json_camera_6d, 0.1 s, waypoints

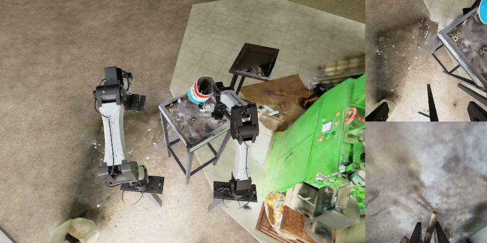R 202 -25 1139, 1 46 89, 34 -84 43, 16. L -218 -74 832, 5 4 100, 100 8 -5, 95. Camera 988, 1 -50 -87
{"right": {"position": [0.202, -0.025, 1.139], "rotation": [-0.940, -0.298, 0.164, 0.340, -0.838, 0.427], "gripper": 0.016}, "left": {"position": [-0.218, -0.074, 0.832], "rotation": [0.078, -0.996, 0.033, 0.996, 0.076, -0.050], "gripper": 0.095}}

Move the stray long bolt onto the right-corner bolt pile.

{"right": {"position": [0.200, -0.026, 1.145], "rotation": [-0.938, -0.306, 0.161, 0.346, -0.841, 0.417], "gripper": 0.004}, "left": {"position": [-0.218, -0.074, 0.832], "rotation": [0.078, -0.996, 0.033, 0.996, 0.076, -0.050], "gripper": 0.095}}
